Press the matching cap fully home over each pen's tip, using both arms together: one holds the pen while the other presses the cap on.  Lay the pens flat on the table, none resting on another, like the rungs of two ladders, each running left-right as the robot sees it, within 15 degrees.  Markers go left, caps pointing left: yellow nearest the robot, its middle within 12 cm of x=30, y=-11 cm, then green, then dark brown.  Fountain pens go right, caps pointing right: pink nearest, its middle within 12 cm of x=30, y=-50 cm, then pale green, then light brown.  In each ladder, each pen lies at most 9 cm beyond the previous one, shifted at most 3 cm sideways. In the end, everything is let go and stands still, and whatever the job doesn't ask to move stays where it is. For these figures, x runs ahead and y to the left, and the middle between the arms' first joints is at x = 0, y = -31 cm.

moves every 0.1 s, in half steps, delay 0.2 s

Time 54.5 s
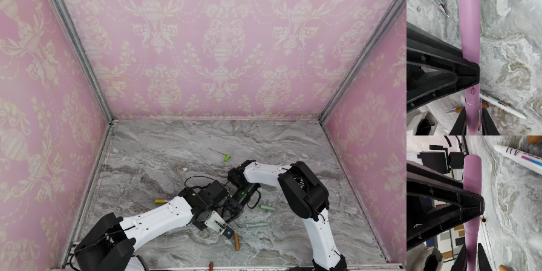C551 R519707315437528428520596520011 L509709325519595523439530426016

R516502481504490495500 L485496510506504508500
R515504483503490493500 L485498510506502508500
R513504484500492493500 L484500509505500507500
R513502484500492493500 L482500510505500507500
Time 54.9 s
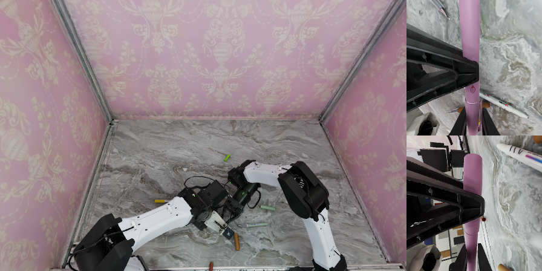C551 R519707315437528428518596522011 L509708325520595524438531428016

R513504484500494493500 L482502510505498507500
R513504484499494491500 L482502510503498508500
R513504484499494491500 L482502510503498508500
R511504485499494491500 L482504510503498508500
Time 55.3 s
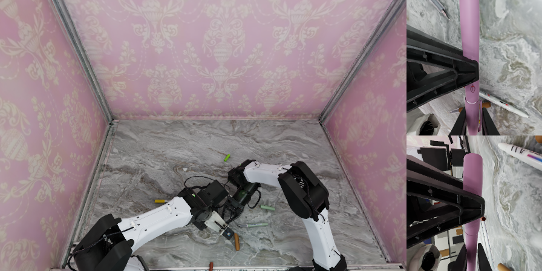C551 R519707315438529427518596523011 L510708325520595524437531429016

R510504486498496494500 L481504511504498509500
R511504488498496494500 L481504511504498509500
R509504489500496493500 L479502512504496509500
R508504487498496494500 L479504512504496509500
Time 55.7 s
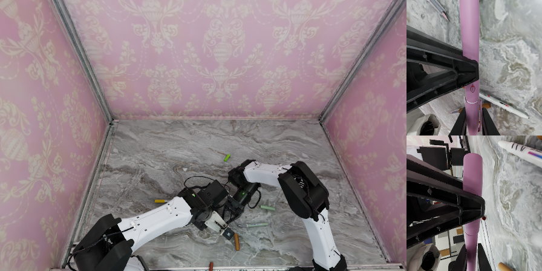C551 R520707314438529427518596523011 L510708324521595523437531429016

R509504489498496494500 L479504512504496509500
R509504489498496494500 L479504512504496509500
R509504489498496494500 L479504512504496509500
R509504489498496494500 L479504512504496509500
R509504489498496494500 L479504512505496511500
R508504490498496494500 L478504513505496511500
R508504490498496494500 L478504513505496511500
R508504490498496494500 L478504513505496511500
R508504490498496494500 L478504513505496511500
R508504490498496494500 L478504513505496511500
R484504509502512499500 L502504492496500498500
R460502530504528502500 L524504471485506486500
R452502540508532504500 L534504464480508482500
R446502555509532506500 L544500462480506478500
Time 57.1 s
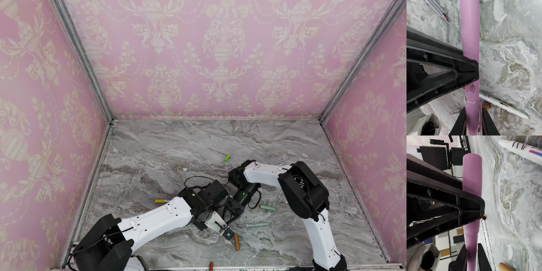C551 R520707314437529428518596522011 L510708324521595522436531430016

R463500548507520507500 L530498479486500483527
R482496537506506508500 L520496494494496487527
R491490528504500509500 L518486497498494490520
R496486522498500508500 L509478499500494493500
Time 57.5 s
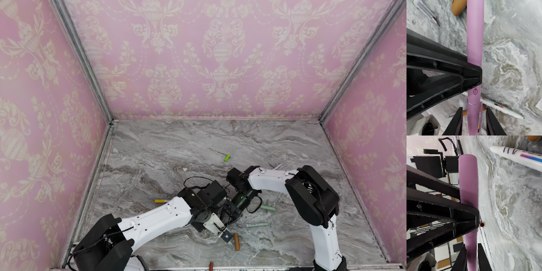C551 R517709313434533433524594523011 L509709322521596519434528431033

R503486518496500508500 L499462498502492496500
R505486518494500509500 L492446496503492498500
R513484532497506509500 L494456495501492497500
R520484542497510509500 L497474492498494497500
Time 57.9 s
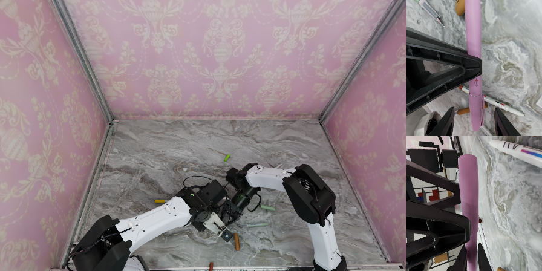C551 R519709313438535429524594526011 L509706323521595521434530431045

R531486552503526505500 L501484497493494497494
R535488558509538499500 L504478502493494497494
R532490553514548495500 L516478530491486494491
R518478561522554497500 L523488554488480494494
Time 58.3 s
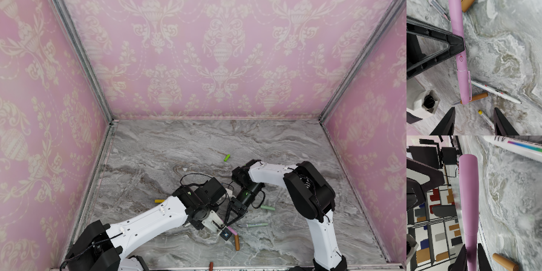C551 R525709315438535430527593524011 L508702323520595523434531431041

R505476570527556496500 L526506565484466494500
R498482574525558495500 L529516560480458492500
R499484579523560494500 L531516552476450487500
R500482578520562494500 L531514552477446484500
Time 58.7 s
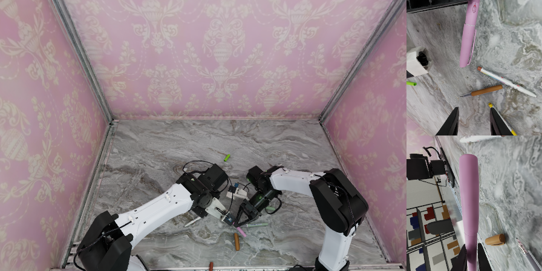C551 R533710316430547447542588524011 L510699333518595524442530425034

R501476579518562495500 L533514550476444483500
R501472582518562495500 L531516549476442483500
R503468581518562495500 L533518548476442480500
R504468580517562493500 L532518546476440480500
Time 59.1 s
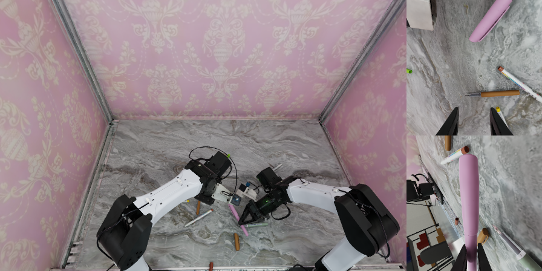C551 R538712319427561468558579518011 L513700344516596522462527412034

R506466579515562494500 L532518546477440477500
R508464578515562494500 L533518548478440476500
R508464575514562495500 L533518548478440476500
R509464572512562496500 L534520549480440475500
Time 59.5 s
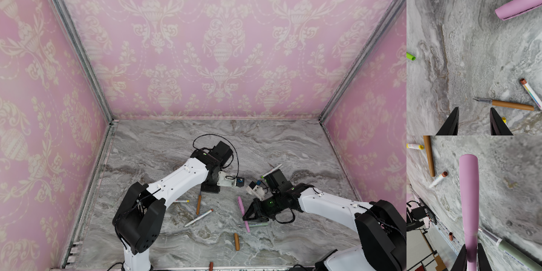C551 R543713323432572488572569505011 L515702354516596521488523404034

R505462570512562496500 L535520551480440475500
R505462567509562496500 L534520549482442474500
R507462566508562497500 L537520553485440474500
R510462564505562497500 L537518553485440474500
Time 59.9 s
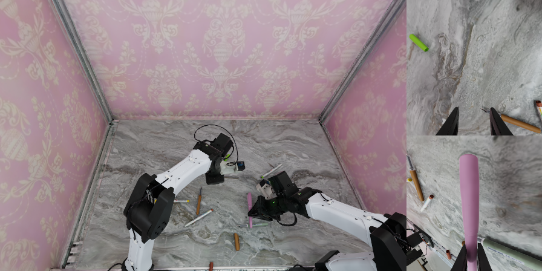C551 R549713327443582506581558488011 L518703363517596522515519403034

R508460565506564498500 L539518556488440472500
R505454567507564500500 L535518558488440472500
R503450571507564503500 L534520559489440471500
R503450571507564503500 L536518563492440471500
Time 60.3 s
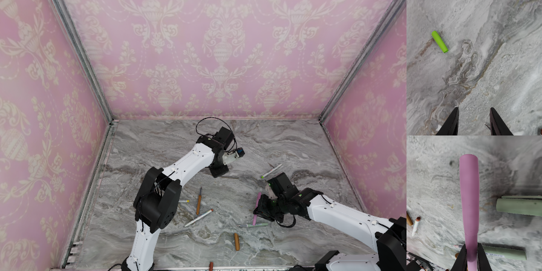C551 R555715329459590515583544467011 L521705372519595524541514410034

R504454568505566504500 L539518563494440470500
R506462564501566502500 L538518566497440471500
R508470560497566502500 L537518571498446472500
R507472559497566502500 L534520576498452477500
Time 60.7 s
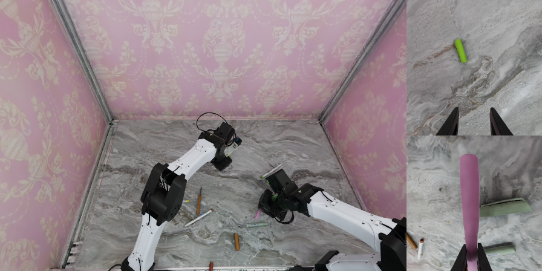C551 R560712333473594521577534446011 L524707381521594528564508424034

R509472559498568504500 L530518567499464481500
R511474558496568505500 L522518553498474487500
R514478559496570505500 L514518527494484492500
R514480559495570506500 L511518512493488493500
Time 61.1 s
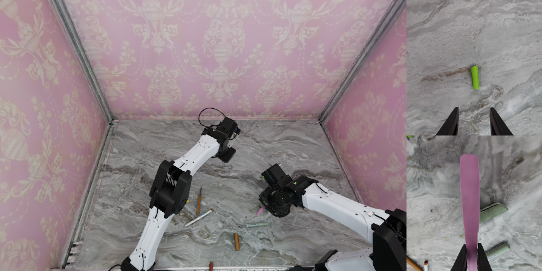C551 R565712336488598518565522427011 L529707392523591534578504437034

R514482556495568506500 L507520500494492495500
R513484554495568506500 L506520498494492495500
R515488553493570507500 L507520500494492495500
R517492552493570507500 L507520500494494495500
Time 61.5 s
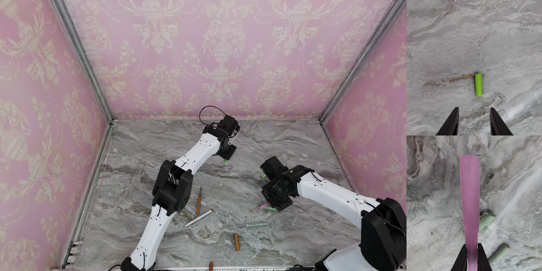C551 R570711339499599510546510412011 L529707395523591535579503439034

R517496552497564509500 L507520500494494495500
R514500549500554510500 L507514500497496495500
R508500546504546512500 L506504501
R500500546505540514500 L507498503
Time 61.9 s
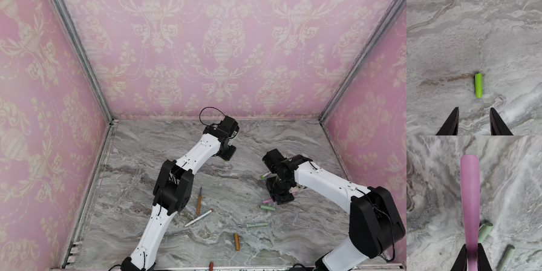C551 R576712342505600501523500403011 L529710395522592533581501442034

R493498546507534514500 L506498501
R486502544510530515500
R481506543513526515500
R481510543513524515500
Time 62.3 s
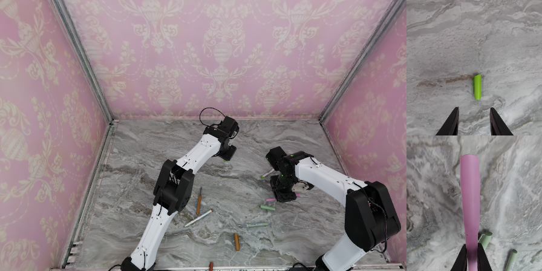C551 R579713343506600496513495401011 L530710395524591534582500443034

R481512543513524515500
R481510543513522515500
R481506543516522516500 L500496500
R478504542516522516500 L500494500
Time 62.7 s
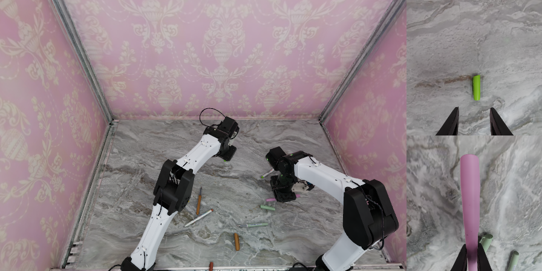C551 R580714343507600494511494401011 L530711395524591533582499443034

R478504542516522516500 L498494501
R480504541516522516500 L498494501
R480504541516520516500 L500494500
R482502537515518514500 L500494500
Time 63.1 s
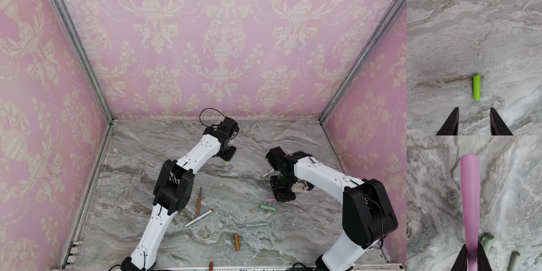C551 R580714343506600495509494401011 L530711395524591533582499443034

R484502530512514511500 L500494500
R489502522507508507500 L500496500
R493502515505504504500 L500494500
R497500507 L500494500
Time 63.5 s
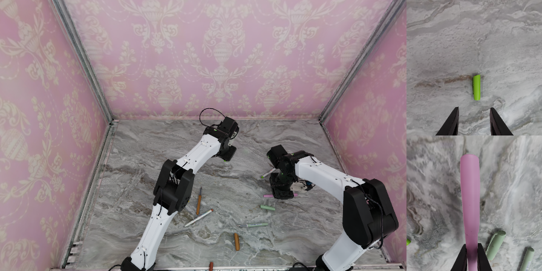C551 R578714347501600499502499400011 L530711395524591533582499443034

R499496503 L500494500
R501496502 L500496500
L500496500
L500496500
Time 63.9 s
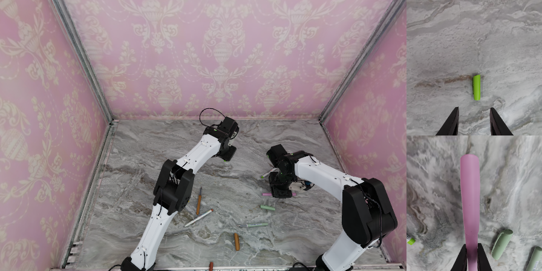C551 R577715348499600500500500400011 L530711395524591533582499443034

L500496500
L500496500
L500496500
L500496500
L500496500
L500496500
L505506504
L507516507
L512530514500496500500
L517546517500494500500
L519560521500492500500
L518576519498492501500
R499508503 L513580515497492502500
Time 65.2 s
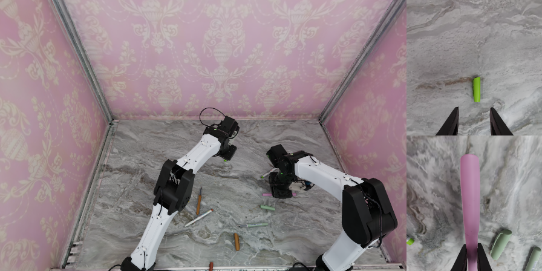C551 R577715348499600500501500400011 L531710396525591534582499443034

R499522503 L510572515499494503500
R499534503 L509560513
R500546500 L508554511
R502548499 L506556505
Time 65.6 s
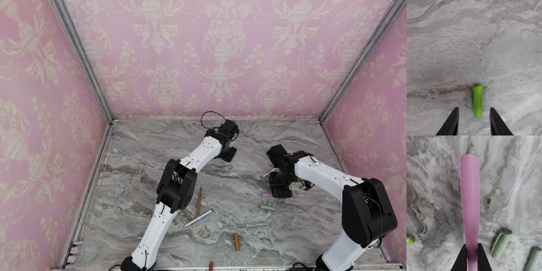C551 R577715348499600501501501400011 L532717398524591534583499445034

R500546500 L503560501496496505500
R500538500 L501562497493496505500
R502530499 L501560497493496505500
R501524497 L499560496492496506500
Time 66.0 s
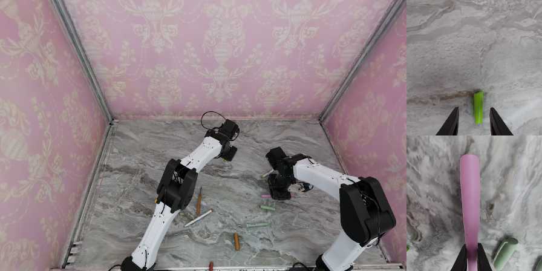C551 R577719348499600501501501400011 L532717399525590536583499445034

R502522496 L499560496492498506500
R503522493496500498518 L501556494493498505494
R503522493496500498518 L499550496495498506494
R503506493496500498515 L499538496496498505487
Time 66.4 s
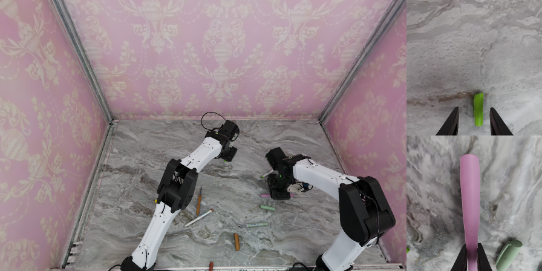C551 R577720349499600502501502400013 L532718399525590536583499445033

R502484496 L501524497498498504487
R502452499 L503504498498498501487
R501426502 L505500497498500501490
R500420517502490489500 L503484493498500501492
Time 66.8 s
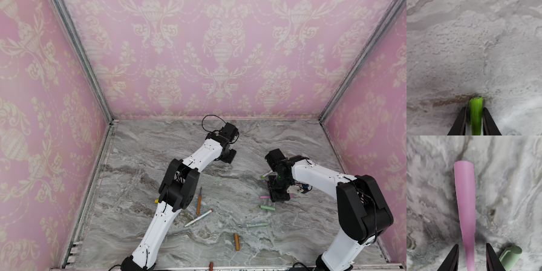C551 R577721348500600500501500400029 L532723399523591534584499446016

R502424528504480481500 L500468490498500501492
R504444534504472471500 L496440483498500501495
R506470533499466464500 L494414480500500500495
R509490530499462460500 L487392475502492496504
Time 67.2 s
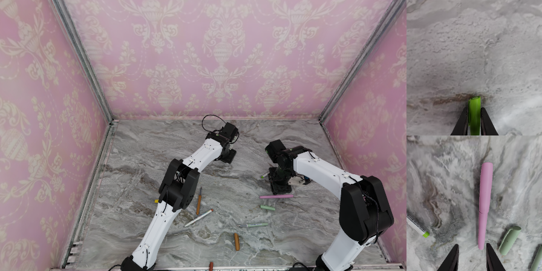C551 R577711353503600504505504400029 L531723399522592533584499446014

R511494534500462458500 L484372470503486491500
R511490541506462459500 L479374466503472486500
R507486549509460460500 L473394461500460483500
R507488551513460459500 L468430457496452481500
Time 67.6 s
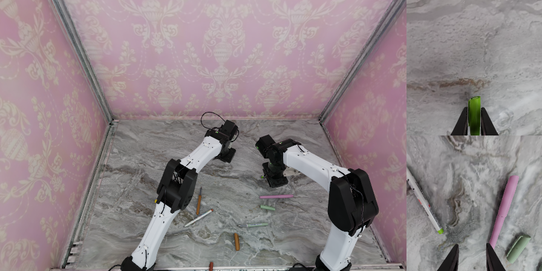C551 R576710359519598506523502403029 L529715395521592532586497450014

R506490554513460459500 L466454458496448481500
R505490560517462461500 L469460466500446478500
R502490567521462464500 L472454473505444475500
R500488563519470472500 L475448478509444474500
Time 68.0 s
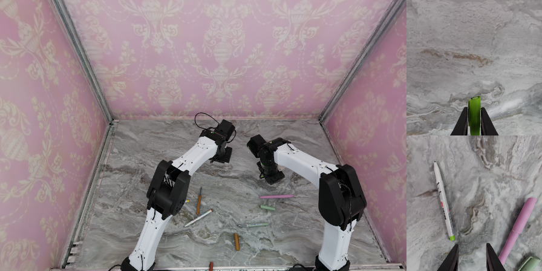C551 R577710366535593515541500409029 L524710388519593531595490470014

R497486558516478481500 L475446481511444473500
R495486542511488488500 L475450481513444474500
R494484531510492493500 L474456479513444474500
R496484519508496494500 L474460479515444475500
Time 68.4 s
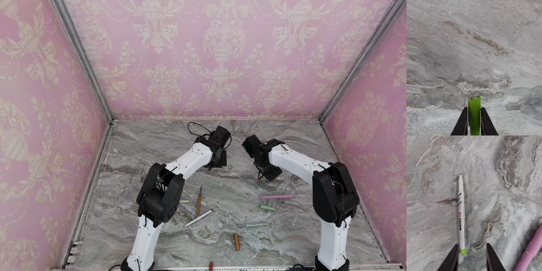C551 R578711373543587525553498415029 L518710382518592535598482497014

R497486514507498495500 L476462480516444474500
R497488514508498497500 L475462481519444475500
R496488512508498497500 L472462481519442475500
R495490511506498498500 L470462482520442476500
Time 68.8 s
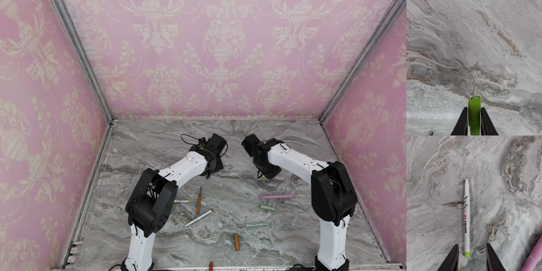C551 R578711374544586527555498416029 L513710376515590541594474523014

R496492508 L470464482520442476500
R496494505 L467466481521442478500
R497498502 L466468480521442478500
L476468490520458484500
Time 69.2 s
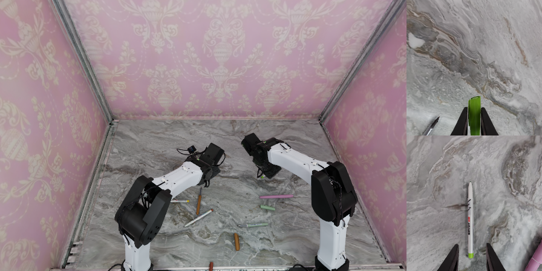C551 R577710376544585529555500416029 L508710371511587548582465545014

L477468492520464486500
L478468493518470487500
L475472488516472491500
L476472487514476493500
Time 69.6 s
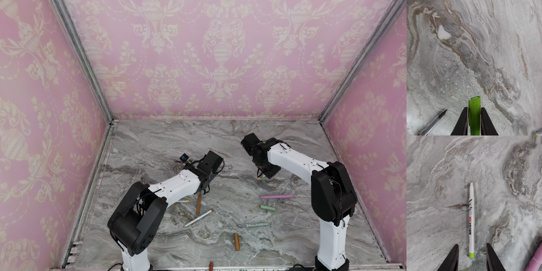C551 R577709376544585529555500417029 L504710367506584555569457559014

L483472493513480494500
L483474493511486495500
L483476493510490498500
L482478488509492499500
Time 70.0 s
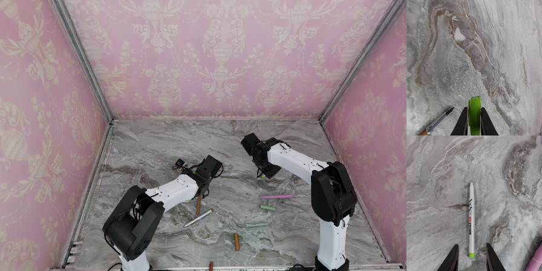C551 R577709376544585529555500417029 L502710365502582558561453564014

L482476488509494499500
L487476492509496499500
L492476496507498500500
L494476499507498500500
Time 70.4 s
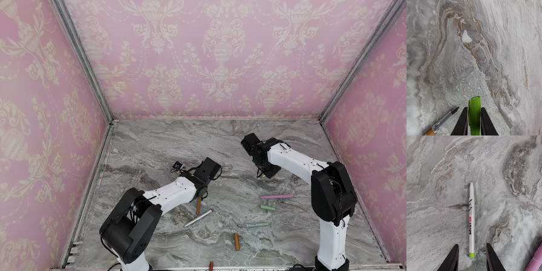C551 R577709376544585529555500417029 L500710363501581558558452566014

L494478499507498500500
L494478499507498500500
L494478499508498502500
L494480499506500501500
L497488499
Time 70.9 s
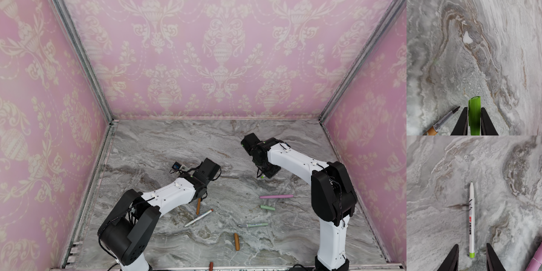C551 R577709376544585529555500417029 L499709363501580559557451566014

L497498499
L496502498
L496504498
L499504498
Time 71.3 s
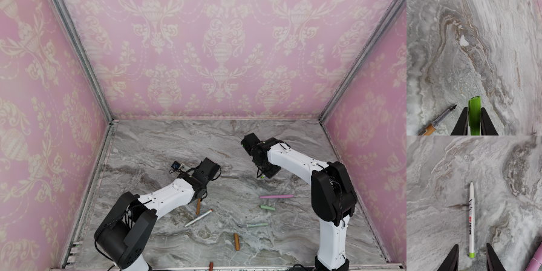C551 R577709376544585529555500417029 L499707363501579562557449565014

hold
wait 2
R504510502 L509502492
R507520507 L517502483
R514536513 L524502478
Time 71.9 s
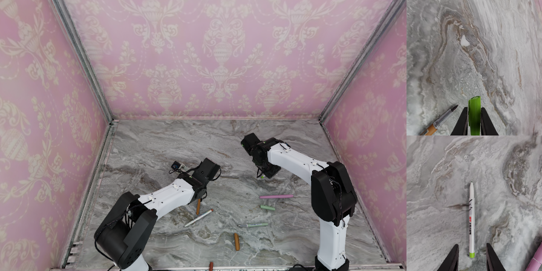C551 R577709376544585530555500417029 L499707363501579561557449565014

R521552512497502499500 L525502476
R523564508496504498500 L511502485
R526568506493504497500 L504502492500494500500
R522560504 L499500498500494500500
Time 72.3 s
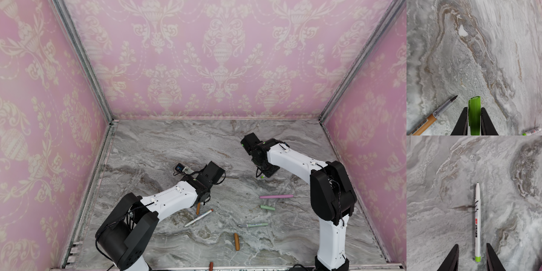C551 R577712378543584532556502417029 L503707360502579561559450563014

R518552502
R517544500
R515540497
R514536495
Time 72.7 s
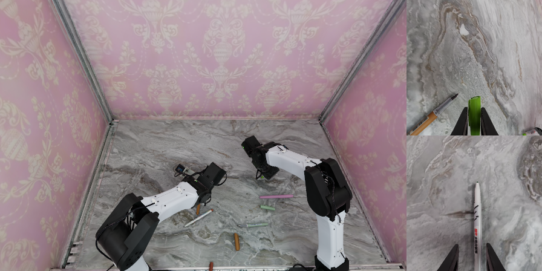C551 R579719380544584531555501417029 L503707360501579562558450564014

R514532493
R514528493
R515526490
R515526490
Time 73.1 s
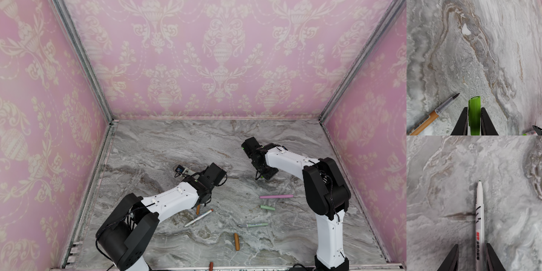C551 R579721380544584532556502417029 L503708359500579561558450565014

R515526490494502499500
R515524490494502499494
R512518489494502499494
R507510493497502499487
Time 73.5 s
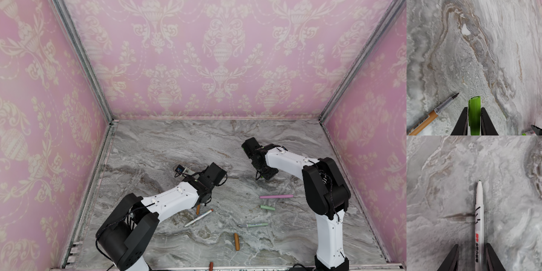C551 R579722380544584531555502417029 L503707359500579561557450565014

R505508494496502501487
R505504494496502501488
R503500493496502501492
R503484493497502502494
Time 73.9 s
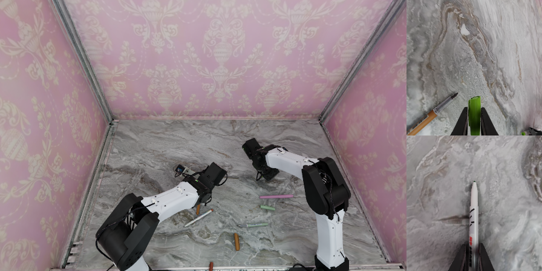C551 R580722380545584531555501417012 L503707359500579562557449565014

R503468493497502502494
R501440494498500501495
R498414497499500503504
R482406488507490507500
